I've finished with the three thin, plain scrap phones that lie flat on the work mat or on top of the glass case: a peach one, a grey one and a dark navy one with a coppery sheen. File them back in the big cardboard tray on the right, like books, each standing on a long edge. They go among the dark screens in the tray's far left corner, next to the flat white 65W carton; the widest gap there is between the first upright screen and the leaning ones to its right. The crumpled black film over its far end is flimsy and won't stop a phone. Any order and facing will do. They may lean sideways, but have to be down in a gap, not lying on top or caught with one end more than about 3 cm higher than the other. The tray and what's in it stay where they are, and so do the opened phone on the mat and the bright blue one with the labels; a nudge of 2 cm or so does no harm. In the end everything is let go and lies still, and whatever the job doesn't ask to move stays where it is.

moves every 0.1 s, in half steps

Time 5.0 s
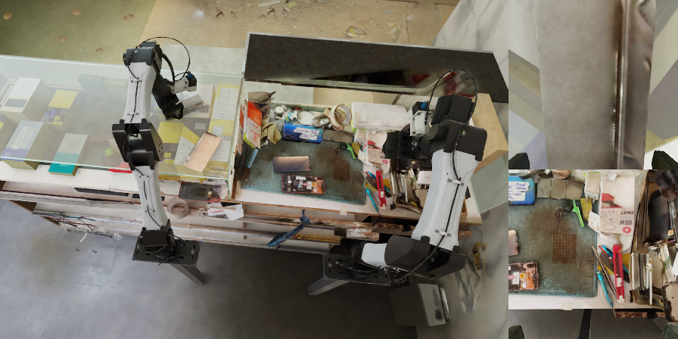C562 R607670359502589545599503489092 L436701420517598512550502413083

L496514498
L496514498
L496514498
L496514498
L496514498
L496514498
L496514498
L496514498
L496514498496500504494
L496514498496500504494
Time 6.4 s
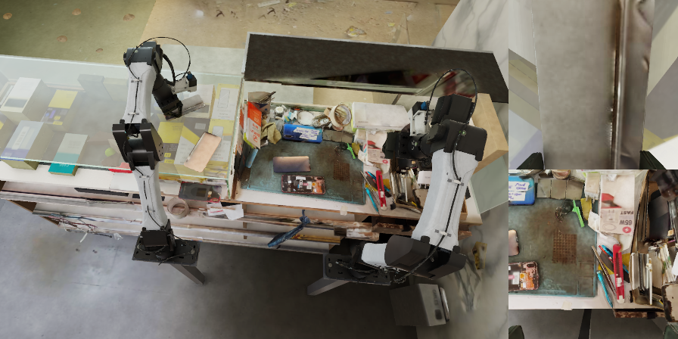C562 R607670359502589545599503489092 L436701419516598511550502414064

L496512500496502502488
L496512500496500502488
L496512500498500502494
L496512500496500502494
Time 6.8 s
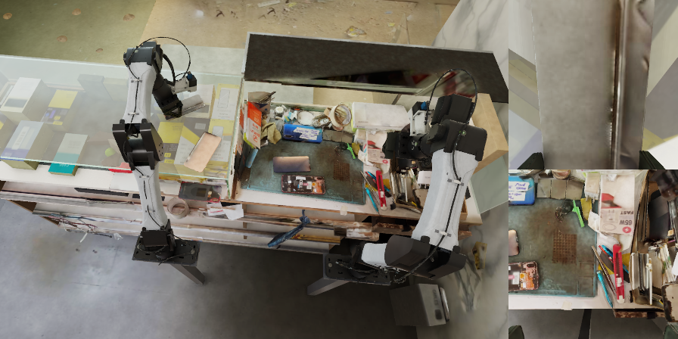C562 R607670359502589545599503489092 L436701419516598511550502414064

L496512498496500502494
L496510500496500502504
L496510500
L496510500
L496510500
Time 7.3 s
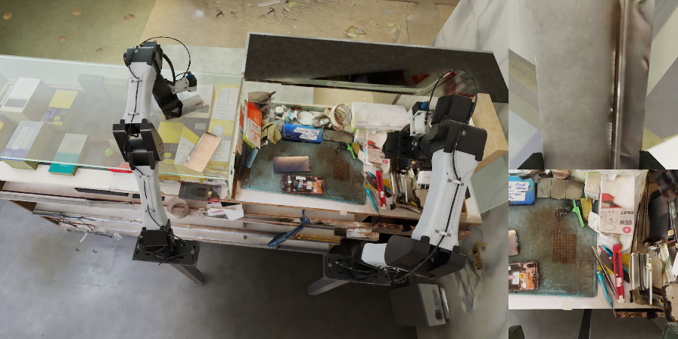C562 R607670359502589545599503489092 L436701419516598511550501414064

L496512500
L496512500
L496512500
L496512500
L496510500
L496512500
L496510500
L496510500
L498490498504500500500
L498470496510500501500
L500452494514500501500
L500432492520500499500
L500434492520500499500
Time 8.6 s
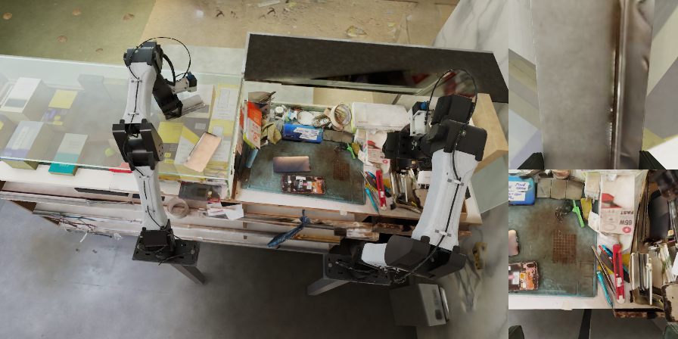C562 R607670359502589545599503489092 L436701419515598511550502414064

L502434492518500499500
L502434494518500499500
L502436496518500499500
L502434496518500499500
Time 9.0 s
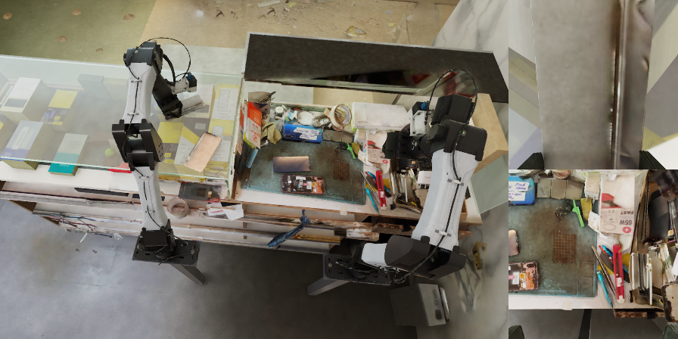C562 R607670359502589545599503489092 L435701419515598512550503414064

L502434496518500499500
L502436496518500499500
L506440498518502497500
L508454498514502495500
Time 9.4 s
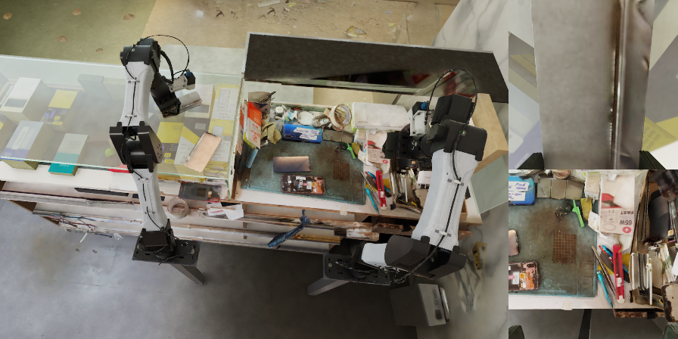C562 R607670359502589545599503489092 L435695418513598517550508414064

L508474502508502494500
L508496504
L506506502
L504508502
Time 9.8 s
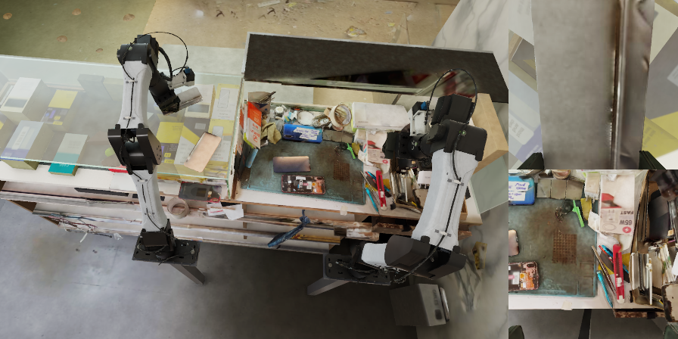C562 R607670359502589545599503489092 L436692418515597520550510414064

L502510502
L500510502
L498510502
L498510502
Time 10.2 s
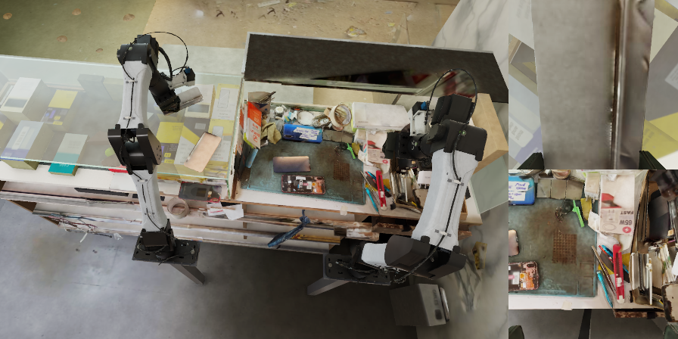C562 R607670359502589545599503489092 L436691418516597520550510414064

L498510502
L500508502
L500510500
R477514511496476498460 L506484500512500501500
R453526522492454496460 L512458499524500501500
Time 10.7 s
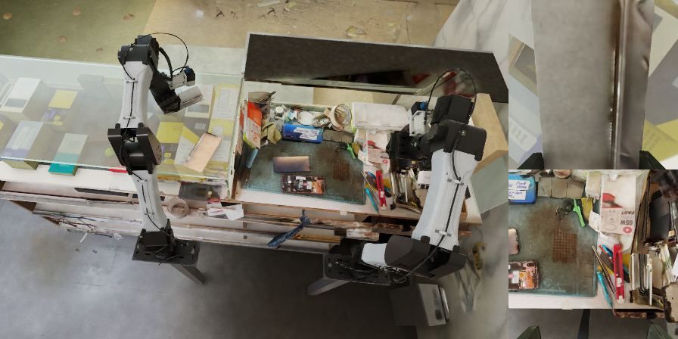C562 R606670360501590544600503493062 L436693420516596523550512414064

R436538531488434493461 L561456473540510502500
R428542536488424493479 L615452452554518503500
R426542536490420494491 L654462428554524503500
R424540536492418494500 L658482424550524505500
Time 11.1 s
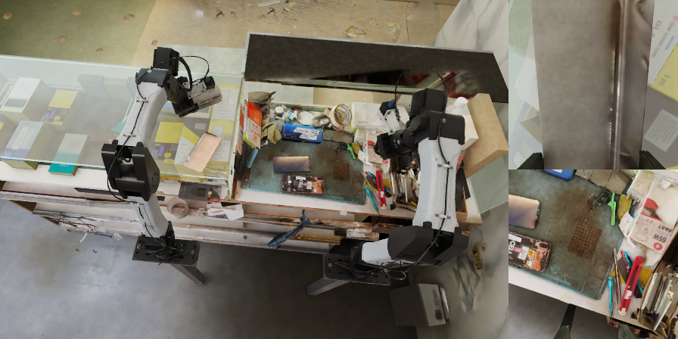C562 R596677365490593535596500528032 L457687416521584550537540416064

R422540536492418496500 L640504433546518506500
R422538536492416496500 L627516438546514508500
R424534538494416496500 L623516442548510508500
R424526538496416496500 L621512444550510509500
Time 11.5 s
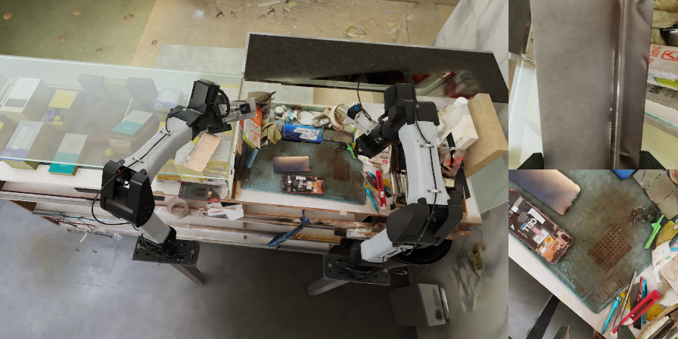C562 R584686371482596520577501564032 L485690407532567567522564426064

R424520536496418498500 L617512448550508509500
R422522538496418498500 L613516450552508509500
R447510527500440500500 L608520453554506509500
R467498516504464502500 L608530455553506513500
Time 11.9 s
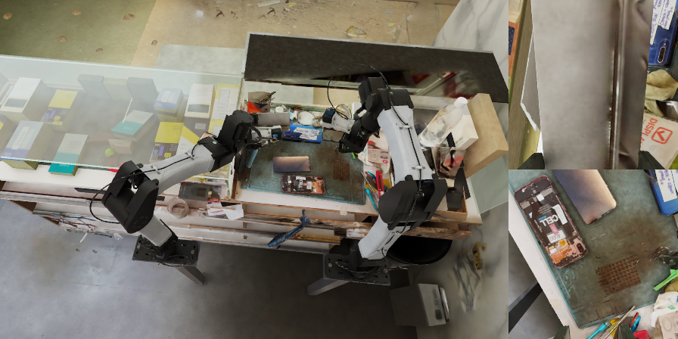C562 R574692376479598507550504586032 L512689397545541579516584448061

R486486509508482504500 L610552460551506517500
R488482507508490506500 L608574459547506522504
R488484503506492506500 L606588459547506526500
R500500500500500500500 L500500500500500500504
